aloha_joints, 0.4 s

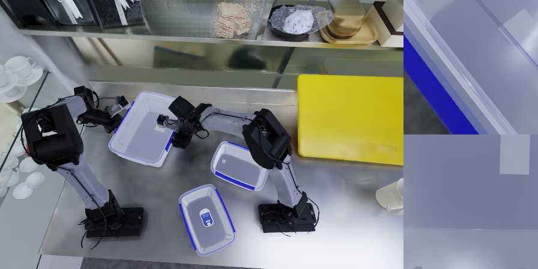R joints 49 125 93 -35 -9 -19, 310 91 45, 13 40 -91, 94 -34 -2, 70. L joints 17 112 72 -44 37 72, 380 319 57, 26 -55 -80, -85 -52 8, 0. Camera -120 13 837, 49 -2 -87, -3 -100 1
[0.293, 1.951, 1.251, -0.764, 0.644, 1.249, 0.00, 0.859, 2.186, 1.630, -0.617, -0.165, -0.331, 0.74]

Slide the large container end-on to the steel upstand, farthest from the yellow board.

[0.328, 1.920, 1.226, -0.708, 0.658, 1.103, 0.00, 0.791, 2.389, 1.991, -0.701, -0.326, -0.555, 0.74]
